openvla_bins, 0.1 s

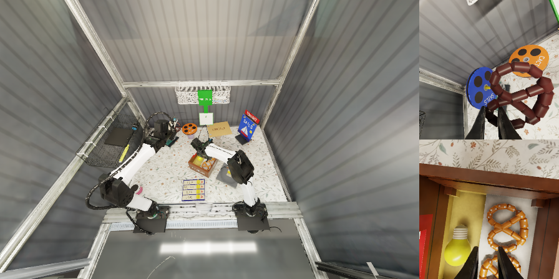R -20 117 942, 10 21 97, 94 30 -16, 23. L -266 -77 831, -5 -41 91, 82 50 27, 14. Camera 901, -2 -63 -78

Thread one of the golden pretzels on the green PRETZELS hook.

128 128 128 128 128 128 59 128 128 128 128 128 128 0
